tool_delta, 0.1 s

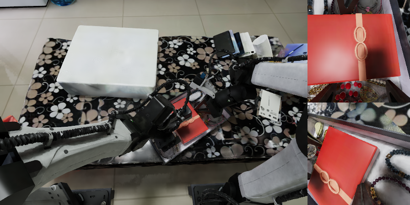R 171 526 242, -61 79 -1, 49 39 78, 0. L 72 534 164, 56 80 22, 43 -6 -90, 77. Camera 566, 1 89 46, 100 -2 0

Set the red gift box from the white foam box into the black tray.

R490491513509500503500 L531505499498514509499
